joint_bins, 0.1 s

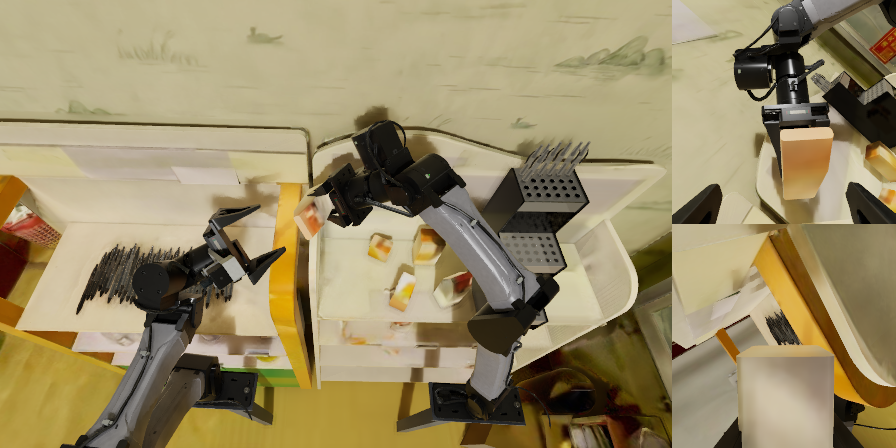R joints 44 109 130 -66 -22 88, 303 70 346, 20 72 -66, -50 -51 -70, 47. L joints -3 43 28 48 58 22, 212 158 381, 41 -87 27, -49 -46 -74, 88. Camera -106 34 910, 54 0 -84, 5 -100 2

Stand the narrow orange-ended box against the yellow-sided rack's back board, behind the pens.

128 128 127 128 128 128 4 128 128 128 128 127 127 242
